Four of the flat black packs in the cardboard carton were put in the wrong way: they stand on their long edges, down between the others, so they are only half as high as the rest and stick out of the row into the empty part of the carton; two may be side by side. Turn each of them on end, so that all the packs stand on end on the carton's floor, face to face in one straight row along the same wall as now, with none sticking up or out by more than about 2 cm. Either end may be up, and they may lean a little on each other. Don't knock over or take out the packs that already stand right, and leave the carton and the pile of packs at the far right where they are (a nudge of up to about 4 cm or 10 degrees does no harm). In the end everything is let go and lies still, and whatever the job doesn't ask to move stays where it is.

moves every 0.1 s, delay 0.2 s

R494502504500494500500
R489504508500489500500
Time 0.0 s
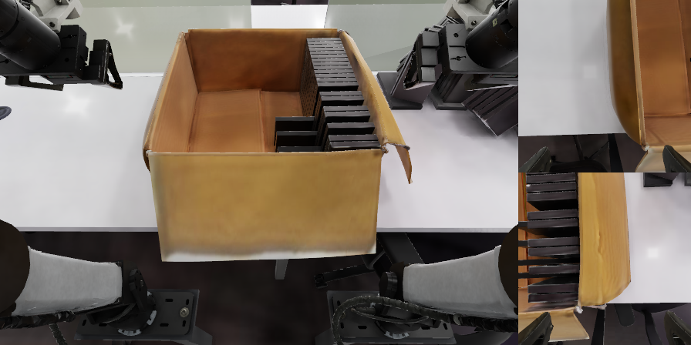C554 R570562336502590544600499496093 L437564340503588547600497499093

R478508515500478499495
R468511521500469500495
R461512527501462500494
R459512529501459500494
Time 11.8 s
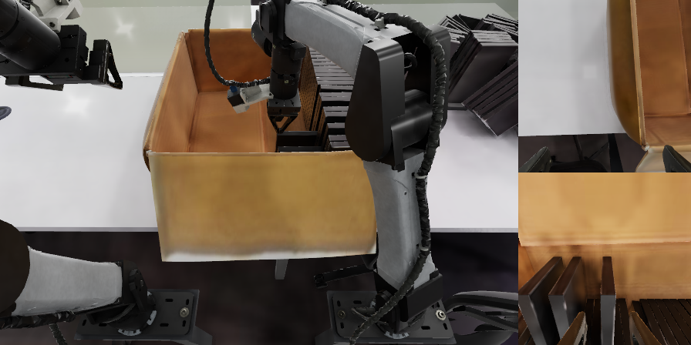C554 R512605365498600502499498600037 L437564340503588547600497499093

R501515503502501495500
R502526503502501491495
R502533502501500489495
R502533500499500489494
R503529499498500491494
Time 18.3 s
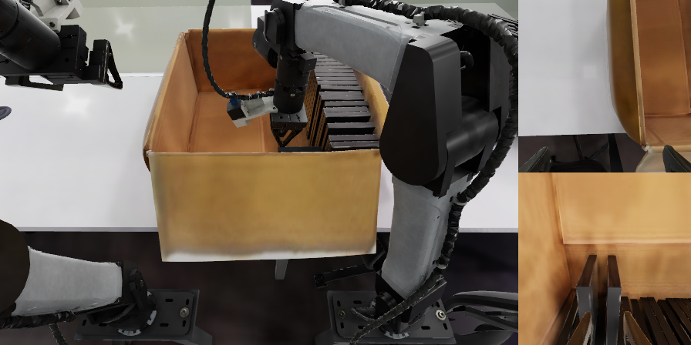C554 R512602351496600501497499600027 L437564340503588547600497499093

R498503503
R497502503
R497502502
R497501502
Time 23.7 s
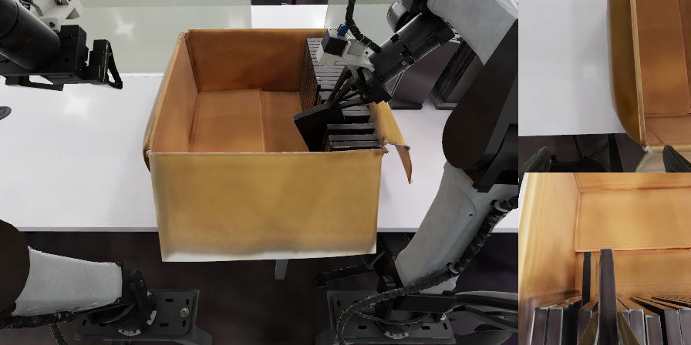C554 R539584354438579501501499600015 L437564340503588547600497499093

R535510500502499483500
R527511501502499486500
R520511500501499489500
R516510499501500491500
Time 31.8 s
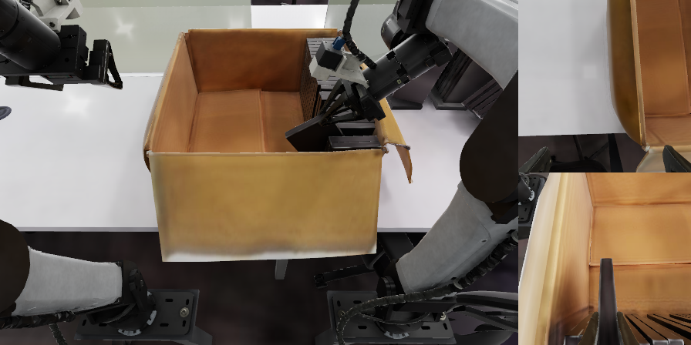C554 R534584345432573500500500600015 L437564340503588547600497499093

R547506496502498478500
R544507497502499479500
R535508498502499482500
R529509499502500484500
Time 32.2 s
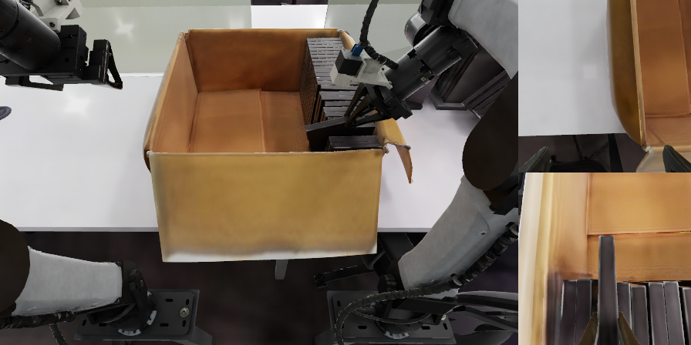C554 R545586346444583501500499600015 L437564340503588547600497499093

R521508499502500488500
R516508498501500490500
R513503498502500492514
R513503498502500492508
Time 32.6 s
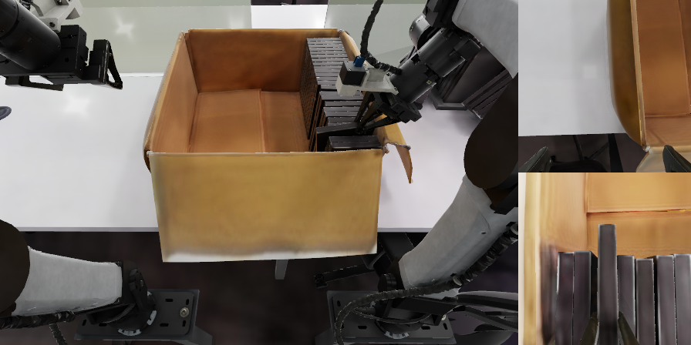C554 R550589345451587501500499600015 L437564340503588547600497499093

R513487499505502492500
R513472500508504492500
R513456500513507492524
R509441499518510494524
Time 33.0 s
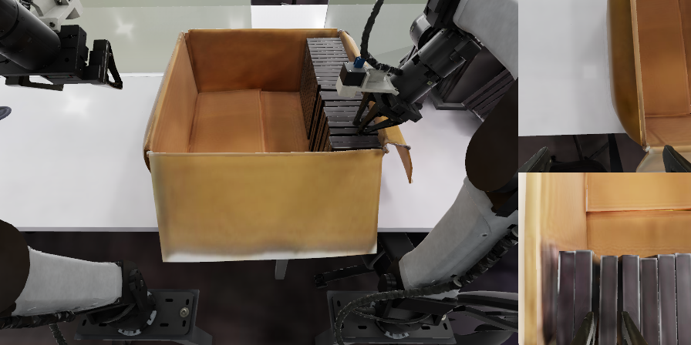C554 R551589345453588502500498600024 L437564340503588547600497499093

R504438495519510497540
R501441493517509499540
R500459493511507501534
R500474494506505501515
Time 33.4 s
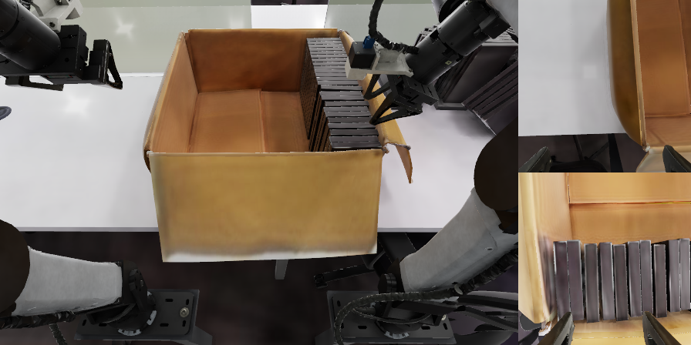C554 R553577346461590518505482598068 L437564340503588547600497499093

R499483493503503502505
R499484494503502501500
R499484494503502501500
R499484494504502501500
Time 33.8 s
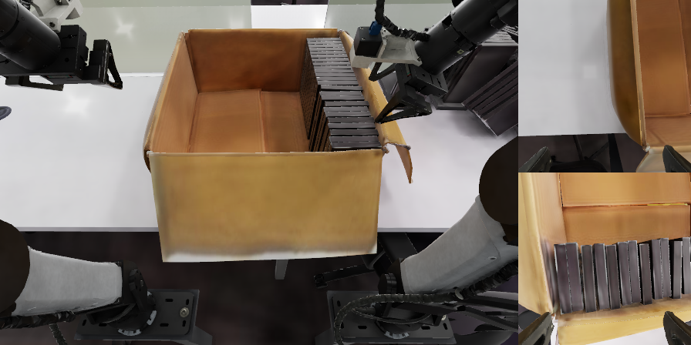C554 R553572346462589523508478597092 L437564340503588547600497499093

R499485495504502501500
R499488496503501501500
R498492498
R498497500
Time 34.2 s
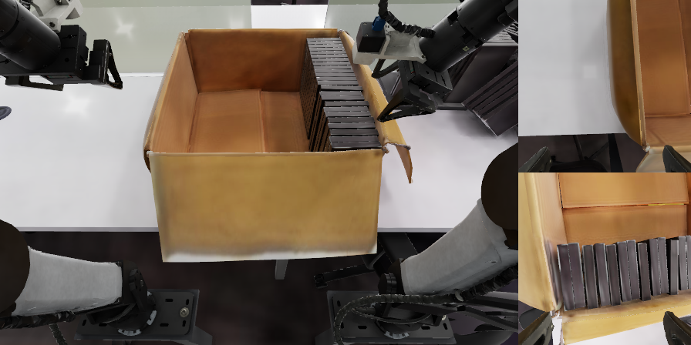C554 R554570345462589526510476597092 L437564340503588547600497499093

hold
hold
hold
hold
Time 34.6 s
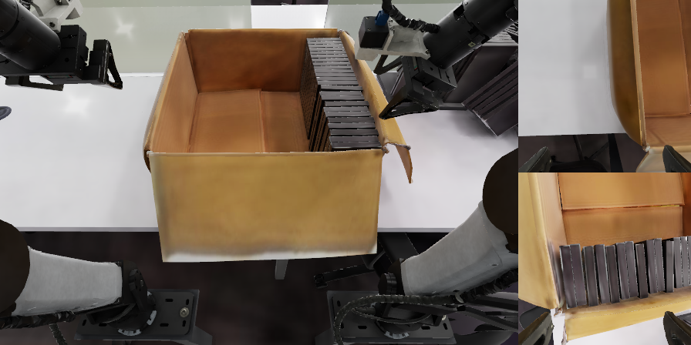C554 R554568344462588527510475596092 L437564340503588547600497499093

hold
hold
hold
hold
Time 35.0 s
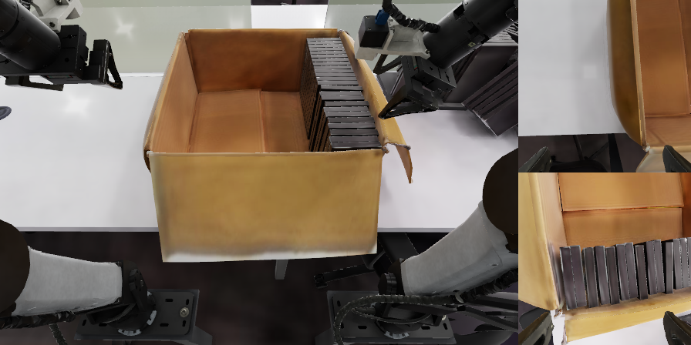C554 R553568344461588527510475596092 L437564340503588547600497499093

hold
hold
hold
hold
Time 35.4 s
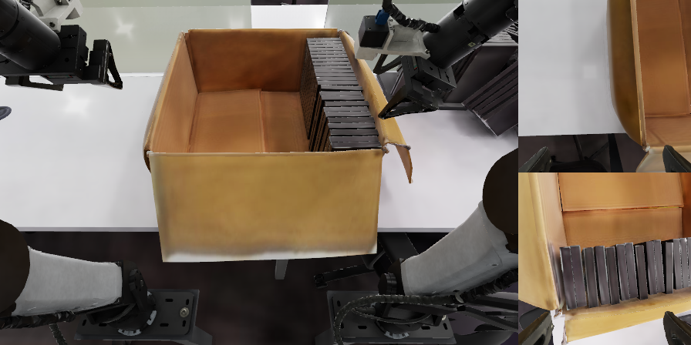C554 R553568344461588527510475596092 L437564340503588547600497499093

hold
hold
hold
hold
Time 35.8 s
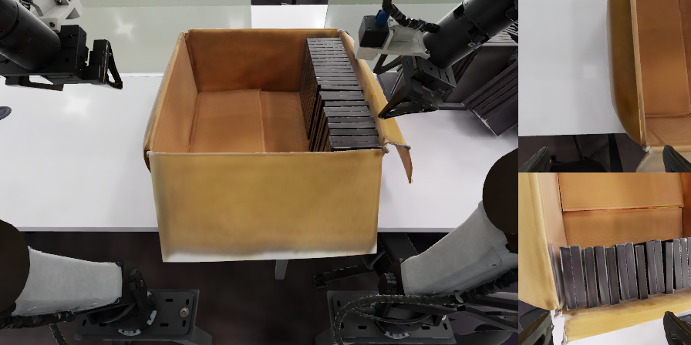C554 R553568344461588527510475596092 L437564340503588547600497499093

hold
hold
hold
hold
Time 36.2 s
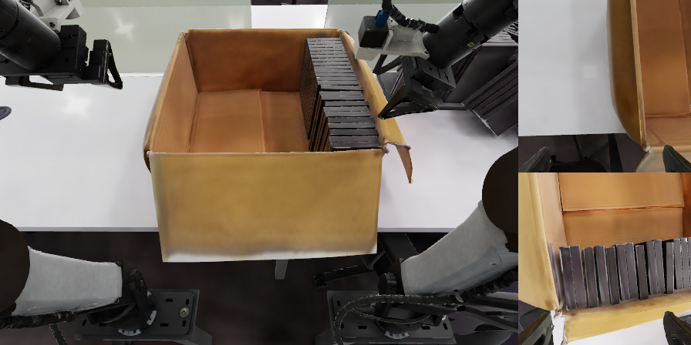C554 R553568344461588526510476596092 L437564340503588547600497499093

done
